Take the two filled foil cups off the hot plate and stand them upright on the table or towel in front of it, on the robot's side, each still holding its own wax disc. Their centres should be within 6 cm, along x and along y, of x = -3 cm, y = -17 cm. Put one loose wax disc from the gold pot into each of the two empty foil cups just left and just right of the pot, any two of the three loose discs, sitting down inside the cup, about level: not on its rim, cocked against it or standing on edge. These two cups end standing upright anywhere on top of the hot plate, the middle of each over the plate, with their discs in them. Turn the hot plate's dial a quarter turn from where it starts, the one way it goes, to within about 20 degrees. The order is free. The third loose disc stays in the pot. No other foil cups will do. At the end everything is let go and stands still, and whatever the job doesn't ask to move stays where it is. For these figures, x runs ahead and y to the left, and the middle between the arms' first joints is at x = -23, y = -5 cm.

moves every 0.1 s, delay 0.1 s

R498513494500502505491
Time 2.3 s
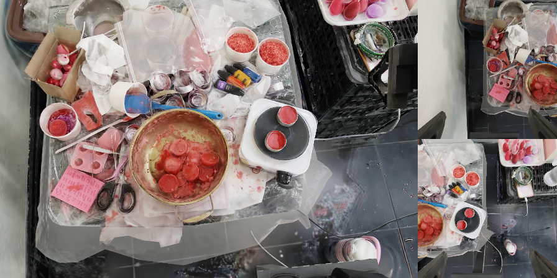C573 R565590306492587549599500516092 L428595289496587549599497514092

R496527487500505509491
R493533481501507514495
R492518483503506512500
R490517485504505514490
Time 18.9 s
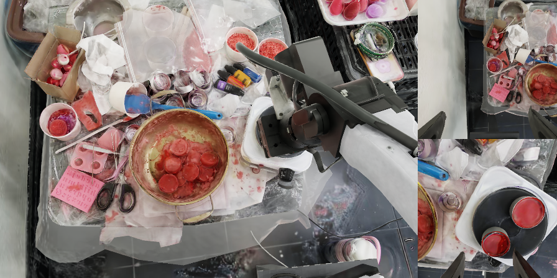C573 R537648304490597521595503531051 L428595289496587549599497514092

R504509501
R502508499
R501508499
R501507499
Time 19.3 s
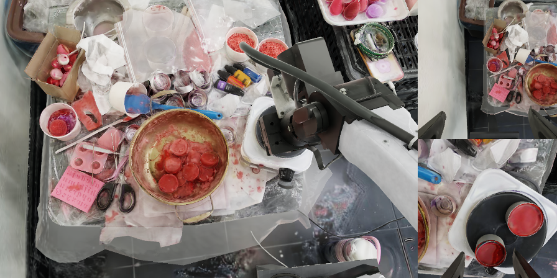C573 R538651306490597521595503531051 L428595289496587549599497514092

R501507499
R500508500
R500508499
R501506498499500499495
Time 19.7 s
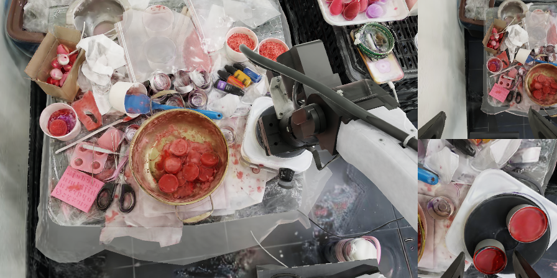C573 R538653306490597521595503532051 L428595289496587549599497514092

R501504498500500499495
R500502499500500500492
R501502499500500500492
R500501499500500500492
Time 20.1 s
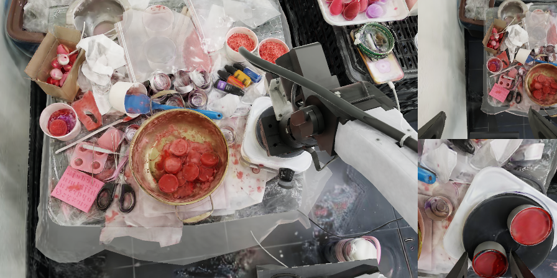C573 R538654306490597520595503532042 L428595289496587549599497514092

R500501499500500500492
R500501499500500500492
R500501499500500500492
R500500499500500500495
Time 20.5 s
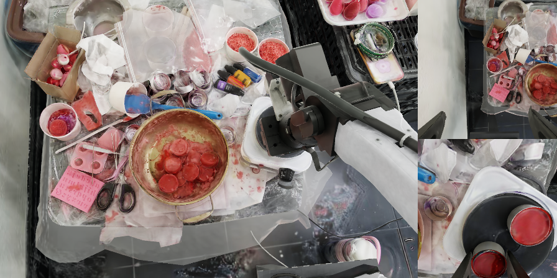C573 R538654306490597520595503531035 L428595289496587549599497514092

R500500499500500500495
R500500499500500500506
hold
hold
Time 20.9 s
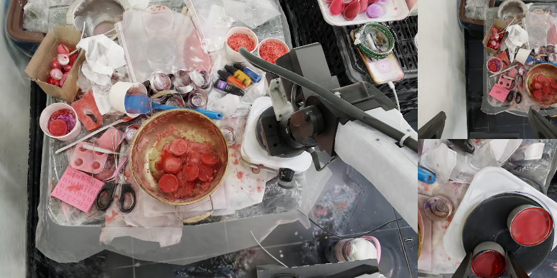C573 R538654306490597521595503531035 L428595289496587549599497514092

hold
R499490503502500500500
R498479507504500501500
R498469507505500501500
R497460510506500501500
R492463500506496502500
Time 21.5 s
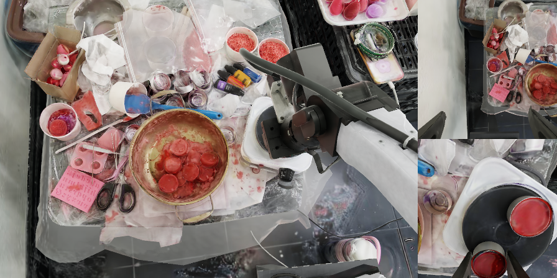C573 R539652304491598518595503531035 L428595289496587549599497514092

R489472485505492502500
R488481475504489501500
R487491466502488501500
R488499461501488500500
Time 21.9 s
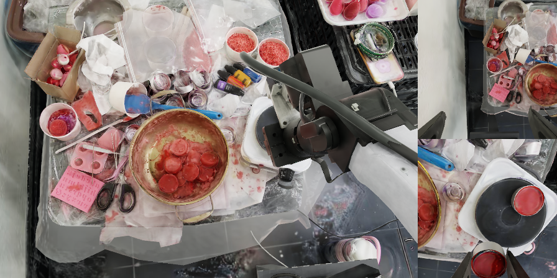C573 R537646299489597521593502537035 L428595289496587549599497514092

R489501461501488500500
R488509466501487501500
R488517471501487501500
R488520477501487501500
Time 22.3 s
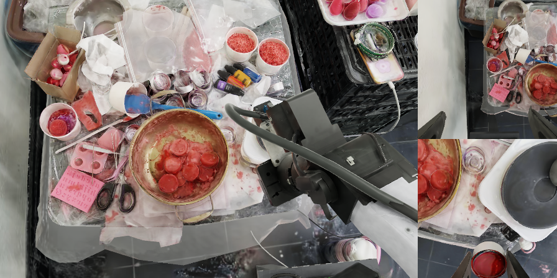C573 R533649285487597519587502549035 L428595289496587549599497514092

R490522487501489500500
R491521496501491500500
R493520499500493500500
R494519499498494499500
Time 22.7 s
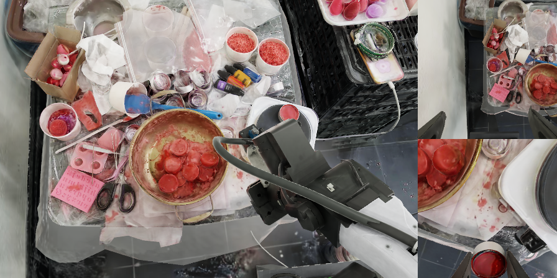C573 R530658281485597519582502558035 L428595289496587549599497514092

R494515499498494499500
R494511500499494500500
R495509500500495500500
R495505499500496500500
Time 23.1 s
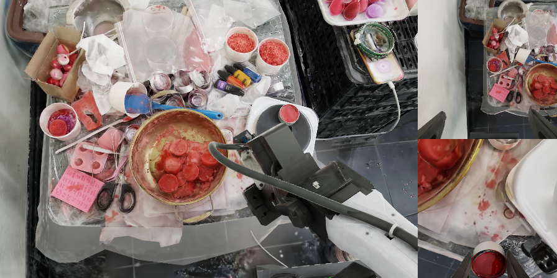C573 R529664281485597517580502561035 L428595289496587549599497514092

R496505500
R496505502
R496507502500499500500
R497506502
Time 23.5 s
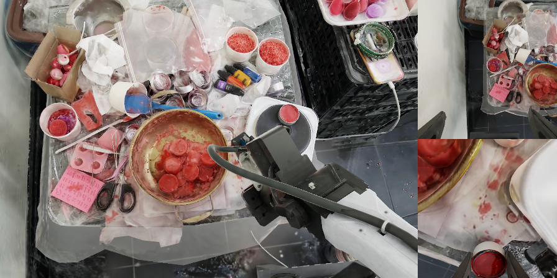C573 R529666281485597517579502562035 L428595289496587549599497514092

R497503501
R497500501
R497499502
R497499502
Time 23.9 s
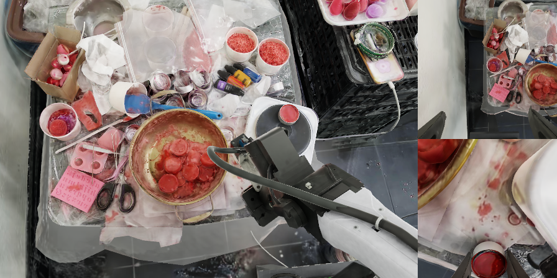C573 R529668281485598516579502562035 L428595289496587549599497514092

R497499502
R497498502
R497498502
R497498502
R497498502
R498498502
R498498502
R499498502
R499498501
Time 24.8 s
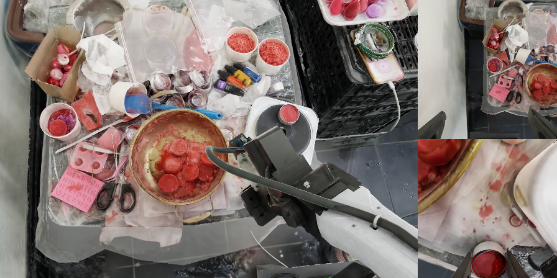C573 R528668281485598516578502562035 L428595289496587549599497514092

R499498501
R499499501
R499499501
R499499501
R499499501
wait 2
R500499501500500501515
R500499501500500501515
R500499501500500500508
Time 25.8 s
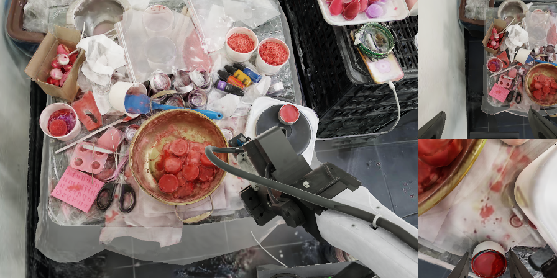C573 R528668281485598516578502562045 L428595289496587549599497514092

hold
hold
hold
R499491504502501501500
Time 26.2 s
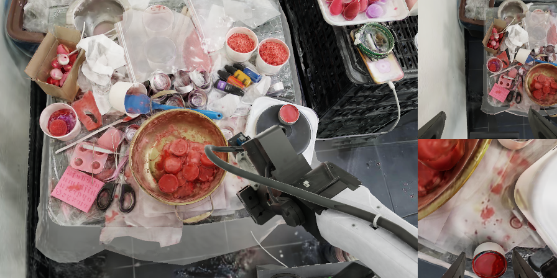C573 R528667281484597516578502562049 L428595289496587549599497514092

R496481509504501503500
R496472509504501503500
R497468506504500502500
R503458511503501501500
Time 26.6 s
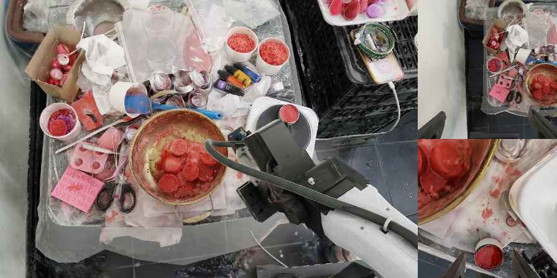C573 R527662283483597517578502562049 L428595289496587549599497514092

R509448518502502501500
R513457533503501501500
R514473539503499501500
R517490538
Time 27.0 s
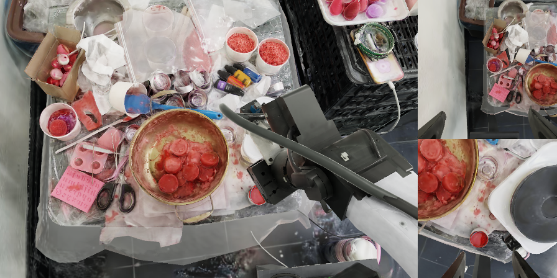C573 R530646290483596520581501559049 L428595289496587549599497514092

R513499522497496499500
R512496523498496499500
R513491527499496500500
R515489536
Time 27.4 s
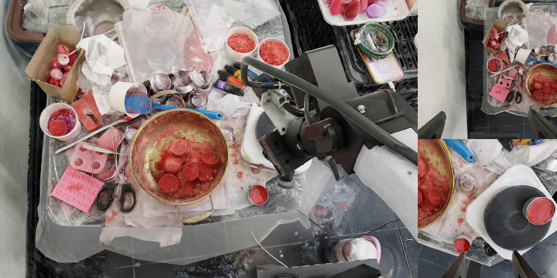C573 R535644300484597519580501559049 L428595289496587549599497514092

R512493526499497500500
R512496526499497500500
R512497526499497500500
R513498528
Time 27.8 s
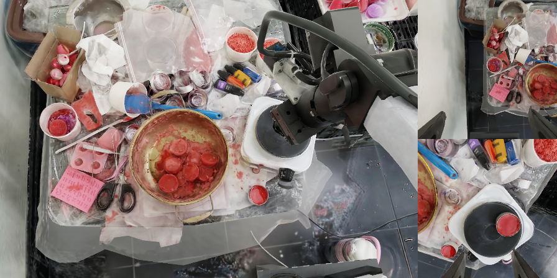C573 R539641309484597519580501560049 L428595289496587549599497514092

R511499522
R506507511498498500500
R503513502497498500500
R501516498497498500500
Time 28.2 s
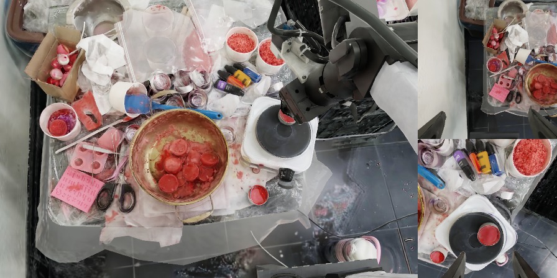C573 R542640317484597520580501560049 L428595289496587549599497514092

R501517497497498500500
R501519494496499500500
R501522492495499500500
R501522491495499500500
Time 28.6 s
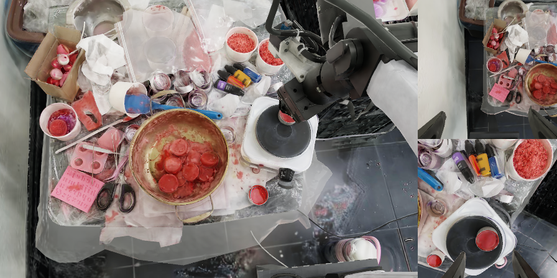C573 R542642319484597520579500561049 L428595289496587549599497514092

R501522491495499500500
R501519491495499500500
R501517491495499500500
R501514492496499500500
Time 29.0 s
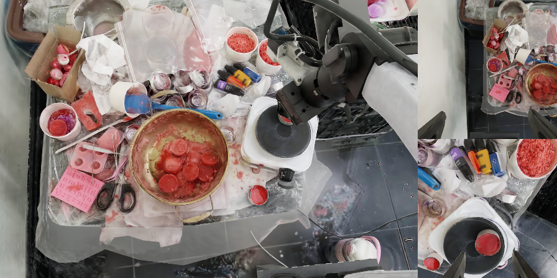C573 R542644318484597519579501562049 L428595289496587549599497514092

R501513492496499500500
R501513492496499500500
R501513492496499500500
R501510493497499500500
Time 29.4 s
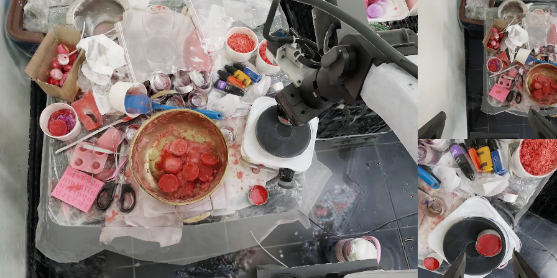C573 R542646318484597518578502562049 L428595289496587549599497514092

R500506496
R500502499
hold
hold
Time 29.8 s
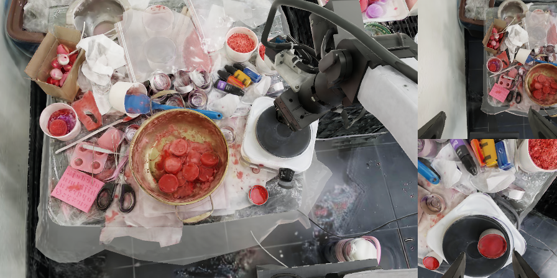C573 R542648316484597515578503563049 L428595289496587549599497514092

R501505501
R502509501
R502511500
R502510499
R501509500
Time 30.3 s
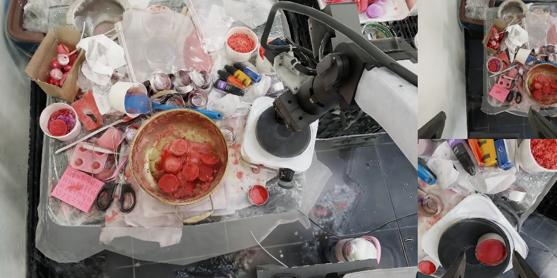C573 R542650317484597516578503563049 L428595289496587549599497514092

R502509501
R502509501
R501508500
R501504500499501500495
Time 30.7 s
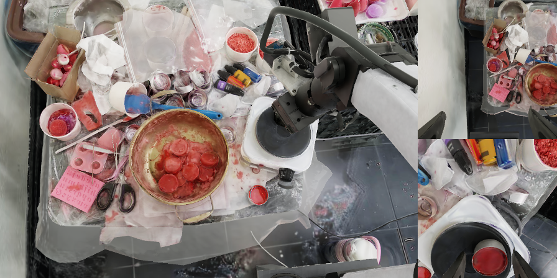C573 R542654317484597516578503563049 L428595289496587549599497514092

R501501500500501500495
R501500500500501500492
R501500500500501500492
R501499500500501500492
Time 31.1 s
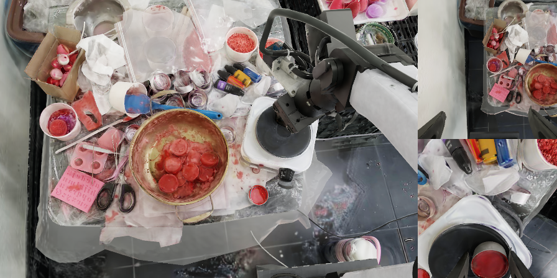C573 R542654317484597515578503563040 L428595289496587549599497514092

R500500500500500500492
R500500500500500500492
R500500500500500500495
R500500500500500500495
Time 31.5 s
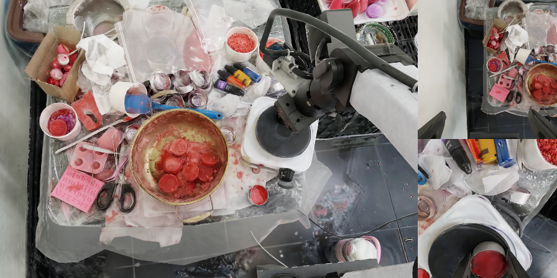C573 R542654317484597515578503563036 L428595289496587549599497514092

R500500500500500500506
hold
hold
hold
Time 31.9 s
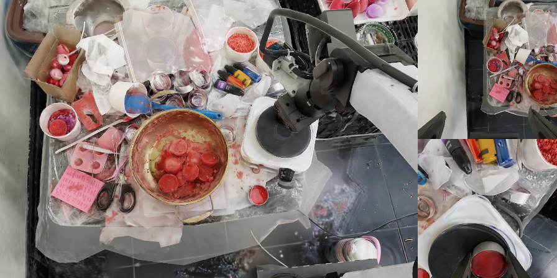C573 R542654317484597515578503563036 L428595289496587549599497514092

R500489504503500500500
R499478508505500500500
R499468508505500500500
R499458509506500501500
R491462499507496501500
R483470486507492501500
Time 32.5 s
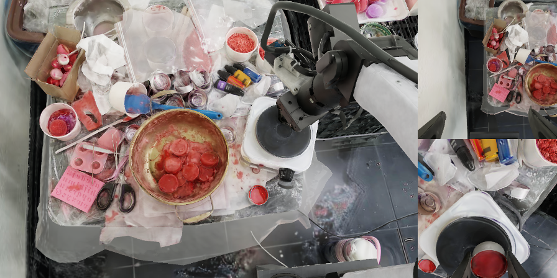C573 R542651316484598513578504563036 L428596289496587549599497514092

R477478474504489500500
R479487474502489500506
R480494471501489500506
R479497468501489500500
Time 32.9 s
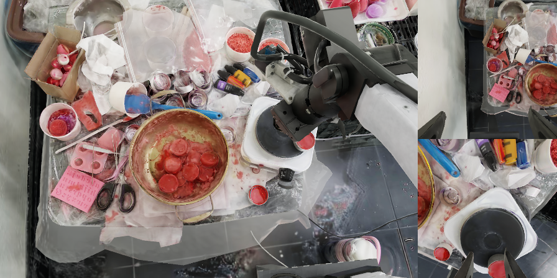C573 R537646310482597515573503568031 L428596289496587549599497514092

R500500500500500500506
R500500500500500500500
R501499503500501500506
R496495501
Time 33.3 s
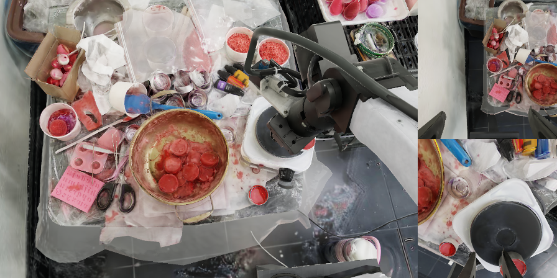C573 R536648305482598512571505570026 L428596289496587549599497514092

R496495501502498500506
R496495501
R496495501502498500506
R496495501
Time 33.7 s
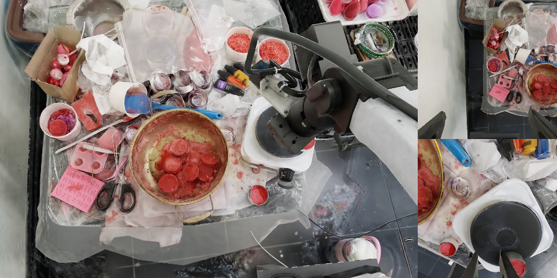C573 R536648305482598512571505570021 L428596289496587549599497514092

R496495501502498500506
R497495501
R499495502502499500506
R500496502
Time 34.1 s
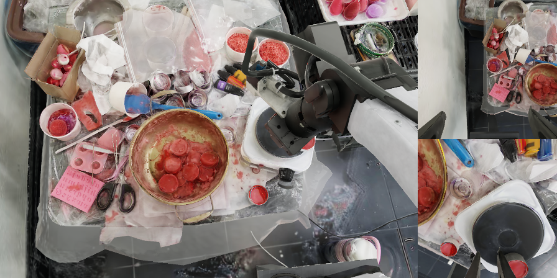C573 R535648305482598511570505571016 L428596289496587549599497514092

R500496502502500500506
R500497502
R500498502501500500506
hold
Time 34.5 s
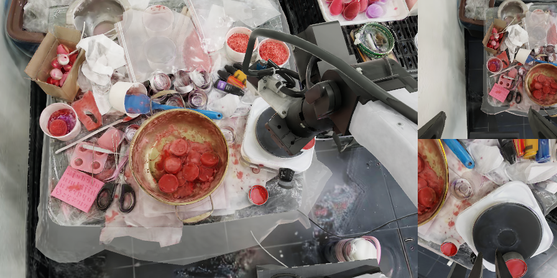C573 R535647305482598512570504571011 L428596289496587549599497514092

R500499501501500500506
hold
R500499501500500500506
hold
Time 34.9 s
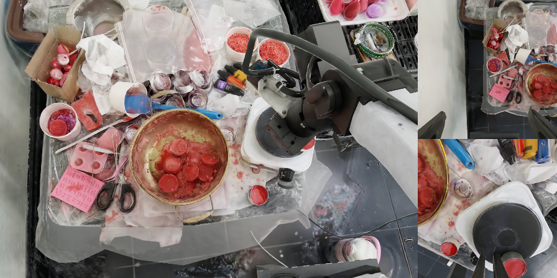C573 R535647305482597513570504571007 L428596289496587549599497514092

R500500501500500500506
hold
R500500501500500500506
hold
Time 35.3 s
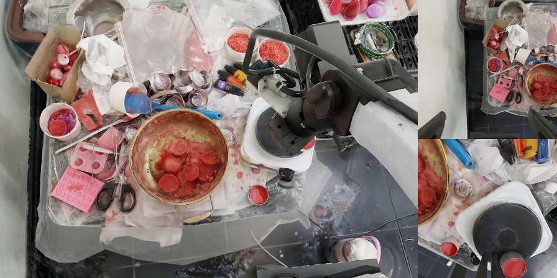C573 R535646305482597513570504571001 L428596289496587549599497514092

R500500501500500500506
hold
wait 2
R512493499501502500525
R524486498503503500525
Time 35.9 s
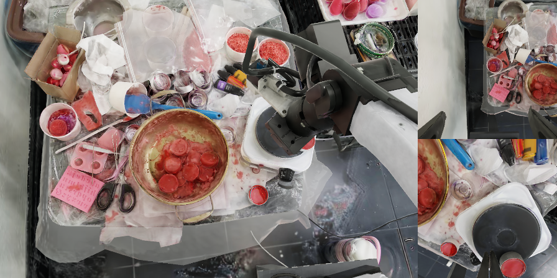C573 R535646305482597513570504572000 L428596289496587549599497514092

R530488497504503500540
R529492497504503500528
R523501493501501500513
R519508490
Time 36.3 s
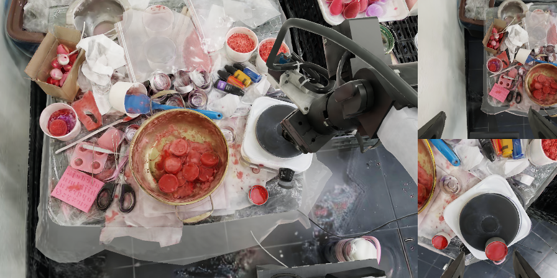C573 R543641306483597519572499569051 L428596289496587549599497514092

R515510488
R511509489
R505511490497500501500
R501513490496500501500
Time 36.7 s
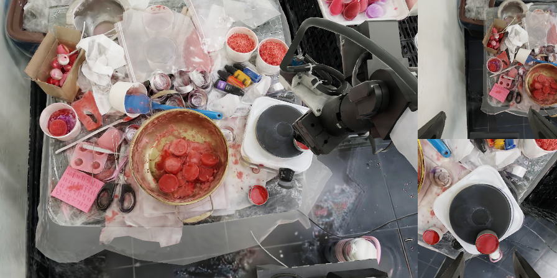C573 R547642306484597520572498569051 L428596289496587549599497514092

R500515490496500502500
R499517491495499501500
R499517490495499501500
R499515490495500501500
